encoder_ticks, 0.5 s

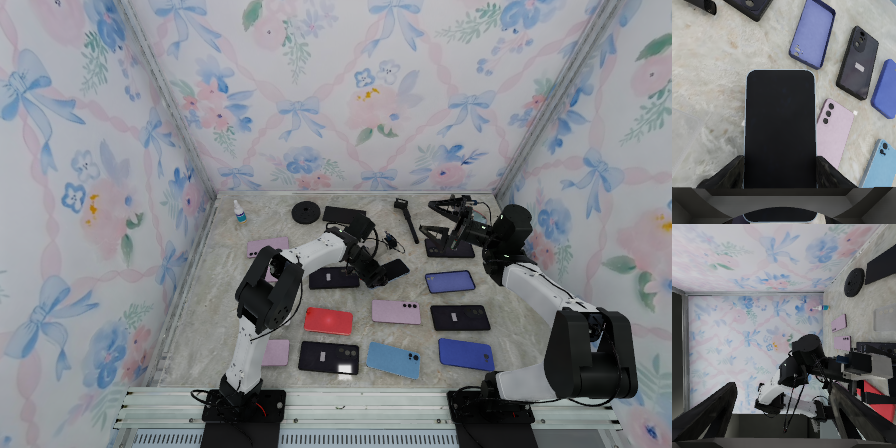R joints -1 84 50 34 -66 91, 374 -156 301, 42 91 0, 0 0 -100, 91. L joints -37 121 89 -35 27 20, 341 -51 71, 1 -59 -81, -89 -37 26, 69. Camera -117 75 885, 63 0 -78, 0 -100 0
2036,3001,2620,2438,1295,3079,91,1624,3422,3066,1653,2353,2272,69

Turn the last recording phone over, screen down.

2134,2963,2455,2568,1422,3085,92,1695,3197,2666,2201,2550,1659,29
